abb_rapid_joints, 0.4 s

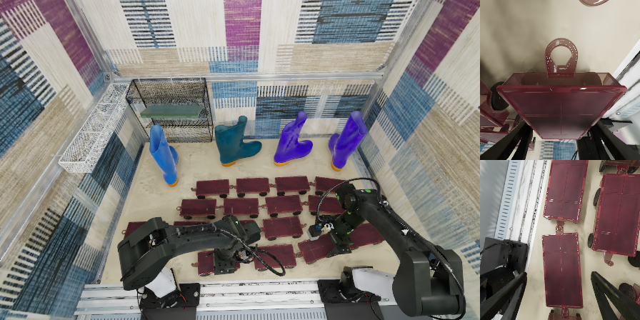R joints 1 71 46 -76 -26 -103, 137 -230 97, -19 42 -88, 97 21 -11, 92. L joints -64 91 52 -65 -6 19, 101 138 42, -3 25 -97, -99 -12 0, 75. Camera -114 57 879, 63 0 -78, -2 -100 -2
T_ROB_R: MoveAbsJ [0.9,71.0,45.6,-75.7,-25.7,-102.7], vmax, fine, tool0;
T_ROB_R: g_MoveTo 92.0;
T_ROB_L: MoveAbsJ [-63.8,91.2,52.1,-64.6,-5.5,18.6], vmax, fine, tool0;
T_ROB_L: g_MoveTo 74.7;

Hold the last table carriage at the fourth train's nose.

T_ROB_R: g_MoveTo 92.6;
T_ROB_L: MoveAbsJ [-61.0,84.4,61.7,-79.8,-6.5,21.5], vmax, fine, tool0;
T_ROB_L: g_MoveTo 68.1;
